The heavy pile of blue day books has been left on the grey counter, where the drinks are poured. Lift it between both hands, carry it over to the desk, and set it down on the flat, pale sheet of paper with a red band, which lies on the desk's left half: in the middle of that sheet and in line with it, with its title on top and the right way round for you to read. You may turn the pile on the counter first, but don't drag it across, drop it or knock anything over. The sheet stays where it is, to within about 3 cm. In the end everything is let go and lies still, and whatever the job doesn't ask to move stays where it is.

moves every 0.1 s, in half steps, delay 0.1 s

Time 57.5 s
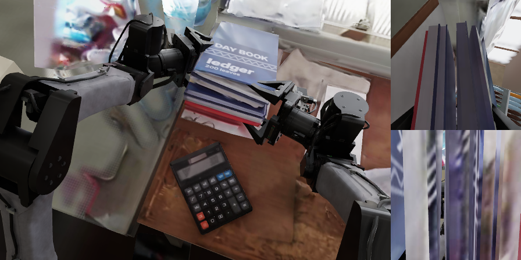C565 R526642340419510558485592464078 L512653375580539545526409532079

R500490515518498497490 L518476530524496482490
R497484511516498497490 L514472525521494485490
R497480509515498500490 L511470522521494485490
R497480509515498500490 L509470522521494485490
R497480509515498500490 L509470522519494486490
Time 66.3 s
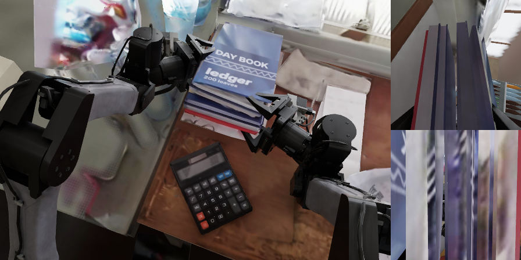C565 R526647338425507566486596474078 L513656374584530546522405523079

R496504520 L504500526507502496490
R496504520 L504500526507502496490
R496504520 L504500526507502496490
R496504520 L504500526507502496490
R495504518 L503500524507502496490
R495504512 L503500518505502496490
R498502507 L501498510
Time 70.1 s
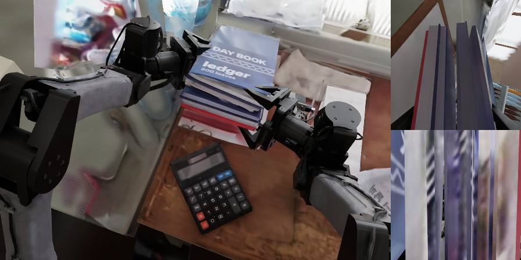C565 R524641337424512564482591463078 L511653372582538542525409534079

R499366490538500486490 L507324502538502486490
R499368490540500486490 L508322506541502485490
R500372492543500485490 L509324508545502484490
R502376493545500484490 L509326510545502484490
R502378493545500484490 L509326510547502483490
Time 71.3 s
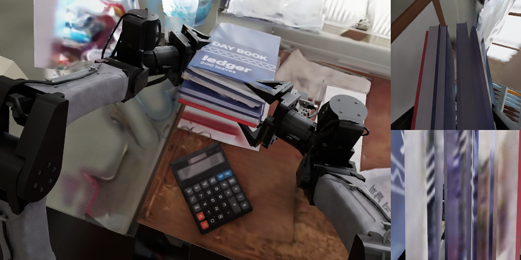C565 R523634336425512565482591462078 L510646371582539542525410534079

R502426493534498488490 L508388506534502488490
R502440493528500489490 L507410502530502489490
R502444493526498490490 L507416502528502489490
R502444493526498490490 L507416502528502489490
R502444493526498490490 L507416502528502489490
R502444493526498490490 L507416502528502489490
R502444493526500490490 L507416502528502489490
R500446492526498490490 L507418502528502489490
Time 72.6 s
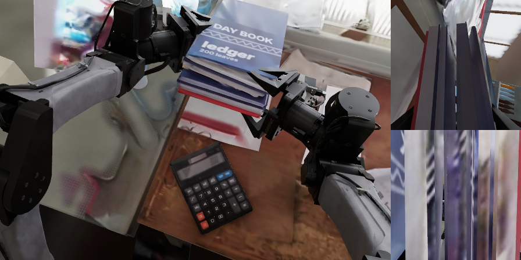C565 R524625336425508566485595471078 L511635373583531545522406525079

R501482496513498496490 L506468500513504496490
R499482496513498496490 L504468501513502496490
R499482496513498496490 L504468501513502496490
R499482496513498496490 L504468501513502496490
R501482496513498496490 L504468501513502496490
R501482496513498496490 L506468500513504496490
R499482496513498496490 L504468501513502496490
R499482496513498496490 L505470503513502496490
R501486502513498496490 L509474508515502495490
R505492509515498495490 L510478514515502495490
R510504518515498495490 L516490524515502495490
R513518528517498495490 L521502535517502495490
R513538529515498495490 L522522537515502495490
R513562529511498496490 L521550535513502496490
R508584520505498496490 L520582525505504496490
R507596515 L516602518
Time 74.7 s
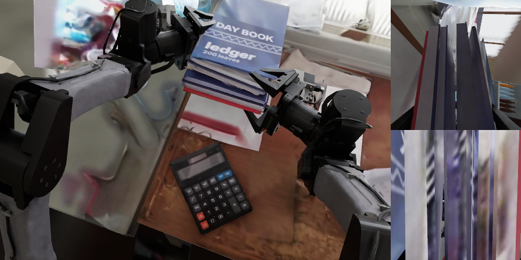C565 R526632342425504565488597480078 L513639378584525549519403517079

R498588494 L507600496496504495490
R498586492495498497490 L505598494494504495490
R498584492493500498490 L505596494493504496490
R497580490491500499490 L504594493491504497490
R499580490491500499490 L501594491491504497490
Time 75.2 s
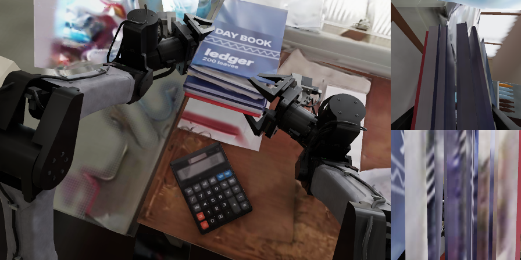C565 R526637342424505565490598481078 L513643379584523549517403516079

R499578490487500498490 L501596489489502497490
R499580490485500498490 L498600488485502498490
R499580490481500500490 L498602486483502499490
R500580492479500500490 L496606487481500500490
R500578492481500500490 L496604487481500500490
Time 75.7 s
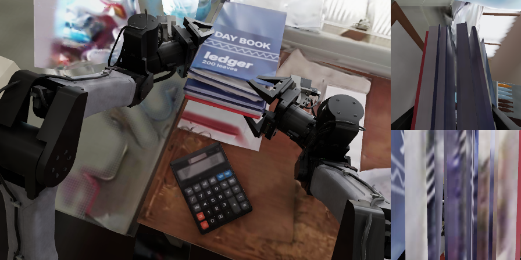C565 R526639342424507565492598480078 L513646379584522550516403517079

R500576492481502500490 L496598489481500500490
R500572494484502501490 L497590490484502501514
R500568494485502500490 L499584490487502500514
R500566494489502499490 L497582490487500500510
R500564492494500494490 L496586493484500503500
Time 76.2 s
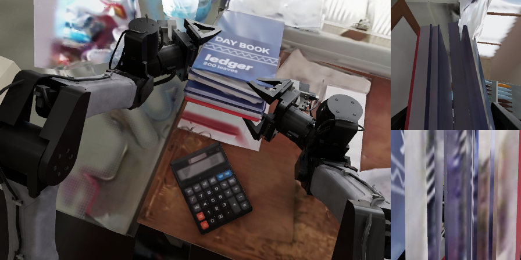C565 R526641342424509565488596473078 L513648378585522548515403518092

R498564492498498492490 L496584493484498503500
R498564492498498492490 L496584495484498503500
R498564492498498492490 L496584495484498503500
R498564492498498492490 L496584495484498503500
R498564492498498492490 L496584495484498503500
R498564492498498492490 L496584495484498503500
R498560492500498492490 L494580495484498503500
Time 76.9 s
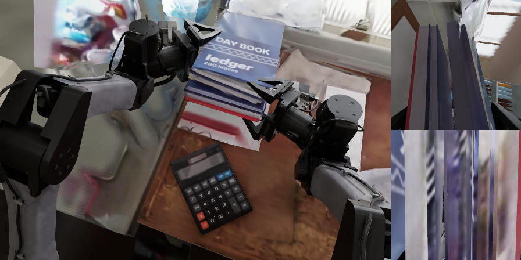C565 R526642342425510565488595472078 L513649378585522548515403518093

R497550490501498491490 L494566495486498502500
R499530490503498491490 L494542495490498501500
R500520492 L494532495492498500500
R500520492 L495532497492498500500
R500518492 L495530497492498500500
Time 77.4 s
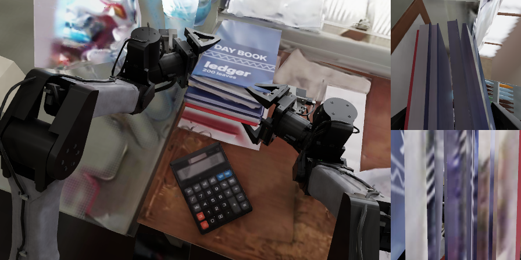C565 R526647342424512564489595470078 L513655377585524548515403521093

R500518492 L495530497492498502500
R500518492 L495530497492498502500
R500518492 L495530497492498502500
R500518492 L495530497492498500500
R500518492 L495530497490498501500
R500516492 L495528497492498502500
R500516494 L495528497492498502500
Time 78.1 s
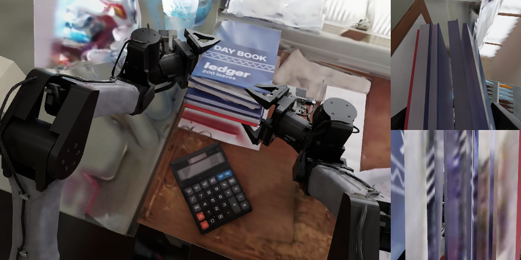C565 R526647342424512564491595471078 L513655377585524547515403521093

R498512494 L496526499492498502500
R499510496 L496524499494498502500
R501510496 L496524499494498502500
R501510496 L496522499494498502500
R501510496 L496522499494498502500
R499510496 L496522499494498502500
R499510496 L496522499494498502500
R499508496 L496522501494498502500
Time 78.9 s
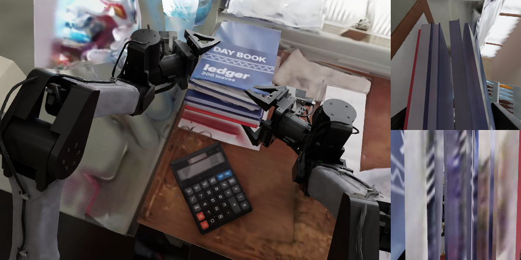C565 R526648341424512564492595471078 L513656377585524547515404522093

R501508498 L496520501494498502500
R499506498 L496520501494498502500
R499506498 L494518502494498502500
R499506498 L496518501494498502500
R501506498 L496518501494498502500
R501506498 L496518501494498502500
R499506498 L496518501
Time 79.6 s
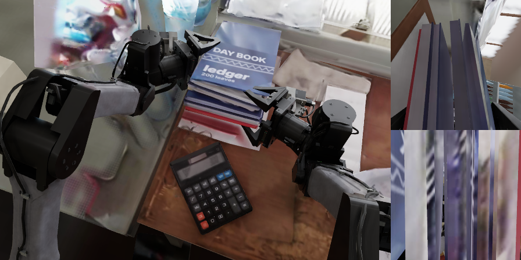C565 R526648341424513564492596472078 L513656377585524547515404522093

R499506498 L496518501
R499504498 L496518501
R500504500 L494516502
L496516501
L494516502
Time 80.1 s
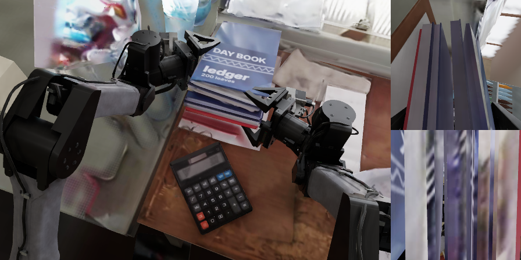C565 R526648341424513564493596472078 L513656377585524547514404523093

L494514502
L494516502
L494516502
L494516502
L494516502
L489542493492502515500
L483568486487504527500
L474578483488508541500
L463588482485510555500
L454572485489512566500
L445552483493512571500
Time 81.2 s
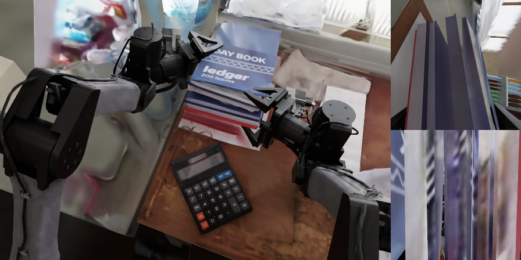C565 R526649341424513564493596472078 L514657377586528543525404513092

L438518481499512571500
L432486483507510569500
R499506498501500502490 L427462474512508565500
R499510496 L424440469517506562500
R500516494506500500490 L418462452512502561500
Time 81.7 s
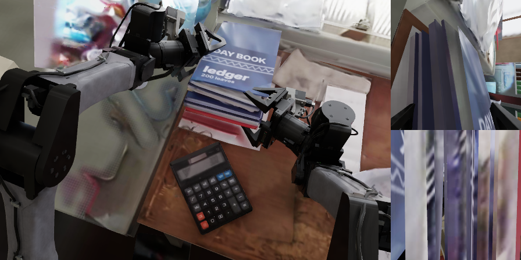C565 R526649341424513564493596473078 L512648376581544539550414492092

R500520494508500500490 L415514434502496562500
R498526492510500499490 L419568420492492561500
R498528492512500498490 L421602413487490560500
R498528492512500498490 L430620415483488553500
R498526492512500498490 L439616423485488546500
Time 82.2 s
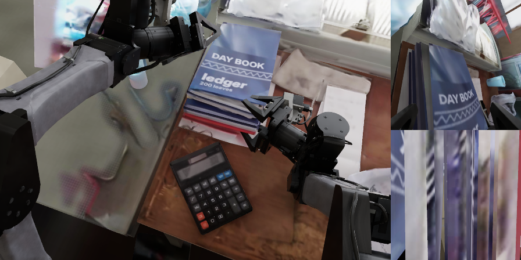C565 R525654340424509565496598481078 L506634369575547547563428472092

R498524494510500499490 L442608440489488539500
R498524494508500500490 L445596456494486533500
R499518496506500500490 L447586470494486529500
R499514496504500501490 L449580476491486526500
R499510498 L452572479489486524500
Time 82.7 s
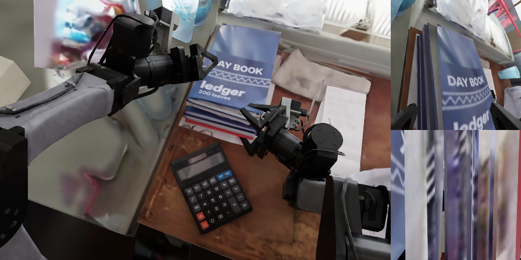C565 R525658339425506565498599489078 L504643361571550549568434468092

R499506498 L452568481485486526500
L452566479482484524500
L454568479479486525500
L453570477477486526500
L453572475477486526500
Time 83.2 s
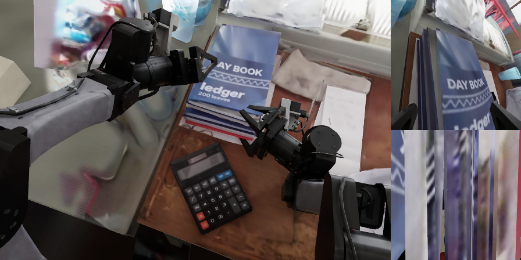C565 R525659338425505565499600490078 L504643362572547552568435465092

L453572475477486526500
L453572475477486526500
L453574475475486527500
L453574475475486527500
L455570476474486525500
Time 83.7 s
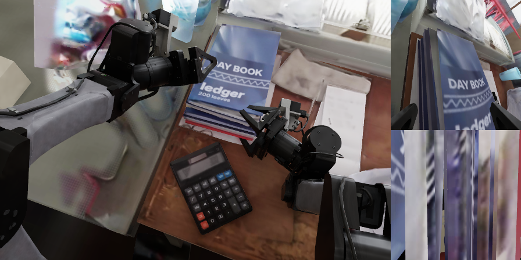C565 R525659338425505565499600490078 L504643362571547552568436465092

L457568476474488525500
L459568475474488525500
L459568475474488523500
L459568475474488523500
L458566473474488523500
L458566473474488523500
L458568473474488523500
L461568474474488523500
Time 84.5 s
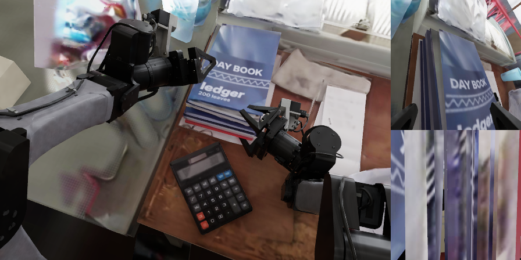C565 R525659338425505566498600490078 L503643362570547553569437465092

L461568474474488523500
L461568474474488523500
R500500500500500500490 L500500500500500500500
hold
L496506499
L489528491488496508500
L484542488480496510500
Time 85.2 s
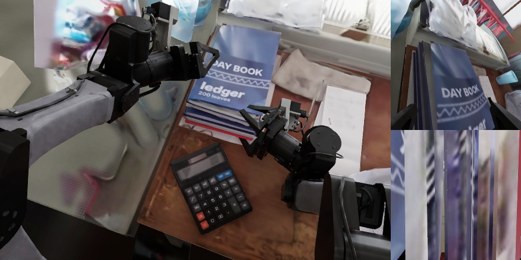C565 R525659338425505566498600490078 L505638364573540556566437459092

L483544486480496510500
L483544486480496510500
L475572472475492514500
L466600458469490516500
L457628442464488517500
L452638437462486518500
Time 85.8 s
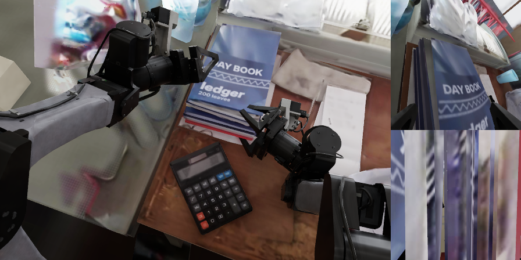C565 R525659338425505566498600490078 L504642361573541555566437460092

L454624445465484517500
L457608455470484518500
R498502501495500497515 L459602460470484518500
R498502501488500493515 L455606463470484520500
R496520501479500487511 L447638451458482527500
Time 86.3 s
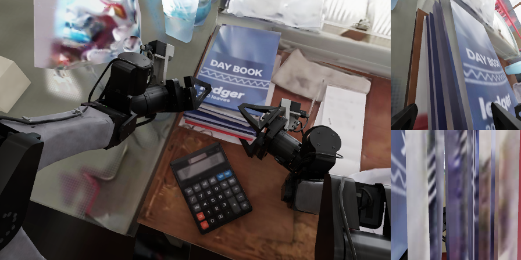C565 R525659338425505566498600490086 L501656353571548552568435468092

R494544500466502483500 L439670439448482535500
R489558491457498484500 L432688429439484540500
R487572477450494486500 L424712415430484544500
R483574457448488495500 L417708421431482548500
R476576436447484504500 L411702429434478550500
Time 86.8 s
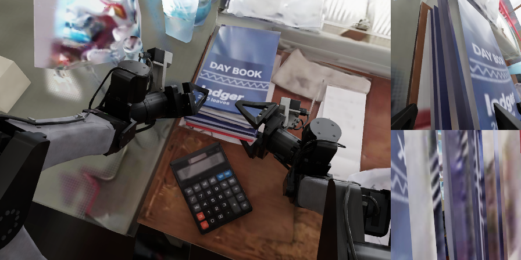C565 R525660339426515566506599484092 L501659352571548552568433470092

R476574428448486508500 L408692438440476550500
R477574419449488510500 L406684445444474549500
R479580410442492509500 L410684444444474549500
R476584403436492511500 L413682441444476549500
R473588399432490510500 L413678443443476547500
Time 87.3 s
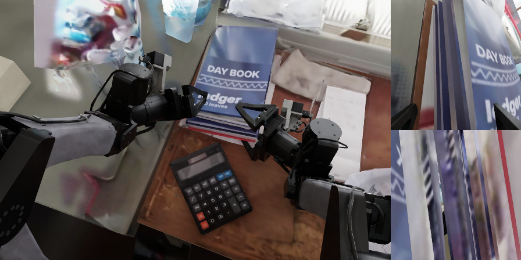C565 R526662338430520568511598483092 L500662351570550552569433472092

R475590397428490512500 L413676441443476547500
R474590395431490513500 L413678441443478547500
R476588394435492514500 L414678438443478547500
R475586392441492512500 L416680432441480547500
R478586396443492513500 L419682427439482546500
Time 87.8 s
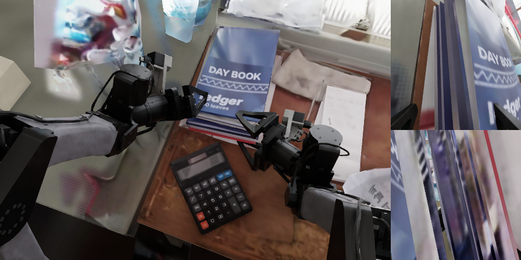C565 R526663333432526569512596474092 L500662352569550552569433472092

R478586402447492512500 L420682424437482547500
R485584417450494509500 L420678424439484546500
R489584430452496506500 L425674420438488544500
R491584436454496506500 L433670418440490542500
R494580445457496503500 L441648430449490537500
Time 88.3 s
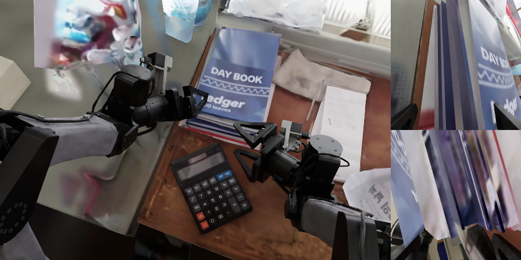C565 R524663327431527567509595470092 L500663352569550552569433472092

R495578449461498502500 L448626445456492532500
R500572458464500499500 L455590462468492526500
R502568466468502497500 L464550478481492519500
R503564470469502495500 L463516480484492515500
R505562475471504494500 L459484481488492514500
R506560477473504494500 L453464477486492515500
R506558479475504493500 L451464471482494518500
R506558477473504494500 L451492471475492520500
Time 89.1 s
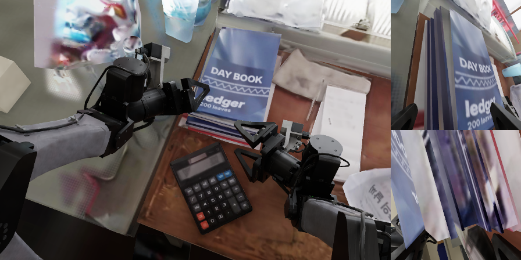C565 R524663327431528567509595470092 L500651351571545555567434467092

R503558476474502496500 L453512475471492521500
R503558474474502496500 L455538476469492520500
R503558474474500496500 L458552479469492520500
R503558474474500496500 L461558481470492520500
R500560473474500496500 L466554483472494517500
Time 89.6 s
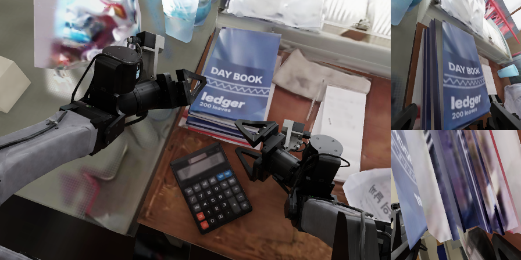C565 R525662328432527568509595471092 L498644350570546555568434468092

R500560473474500496500 L466550485476494516500
R502560472472500496500 L466548485476494516500
R502560472472500496500 L466546485476494516500
R502562472472500496500 L468546485476494516500
R500562473472500496500 L469546487476494516500
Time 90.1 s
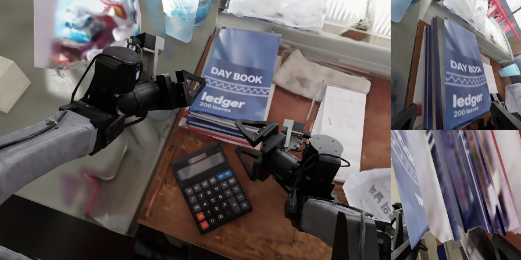C565 R525662328432527568509595471092 L498645350569547555569435469092

R502562472472500496500 L469544487477494515500
R502562472472500496500 L469544487477494515500
R502562472472500496500 L469546487477494515500
R502562472472500496500 L469546487477494515500
R500562473472500496500 L469546487477494515500
R500560473472500496500 L469546487477494515500
R499560471472500496500 L469546487477494515500
R499560471470500499500 L471544486477494515500
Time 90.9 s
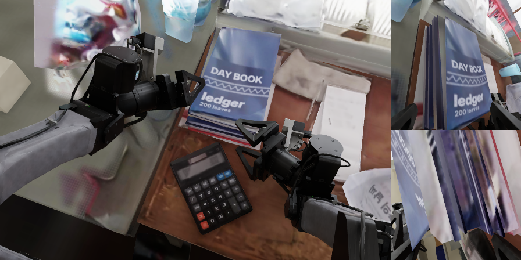C565 R525662328433527569510595472092 L497645350569548555569435469092

R497560470470498499500 L476540484479494513500
R497558470470498499500 L482538482481496512500
R497558470470498499500 L485534484482496510500
R497558470468498499500 L485532484484496509500
R497558470469498501500 L485532486484496509500
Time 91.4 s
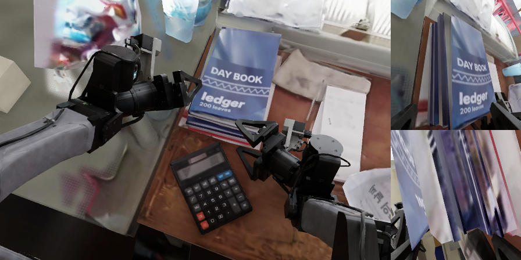C565 R525663328433528569511595472092 L496646350568550554571435472092

R498556471469500501500 L485532486484496509500
R498556471471500501500 L485532486484496509500
R498556471471500501500 L485532486484496509500
R498556471471498501500 L485532486484496509500
R498554471471498501500 L485528486486496509500
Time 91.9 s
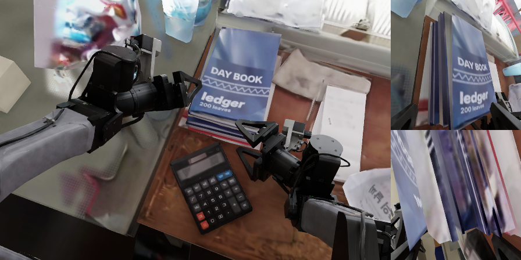C565 R525663328433528569511595471092 L495647349567551553571435472092

R498556471471498501500 L488524489488496508500
R498556471471498501500 L491518492492498507500
R498554471471498501500 L492512494493498504500
R498556471471498501500 L494510495495498504500
R498554471471498501500 L494508495
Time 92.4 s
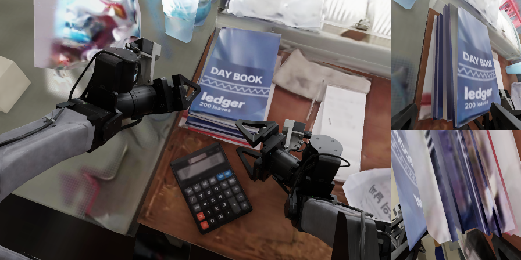C565 R525663328433528569511595471092 L495649348566555551573436475092

R498554471471498501500 L495508497
R498554471471498501500 L495508497
R497556470471498501500 L495508497
R498556471471498501500 L494508495
R498554471471500501500 L494508495
R498554471471500502500 L495508497
R498552471470500503500 L495506497
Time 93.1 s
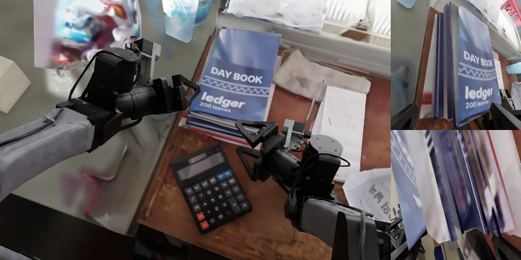C565 R525663328433529569512595472092 L495650348566555551573436476092

R498554471470500503500 L495506497
R500500500500500500500 L500500500500500500500
hold
hold
R498516492490500501500
R497522490486500502500
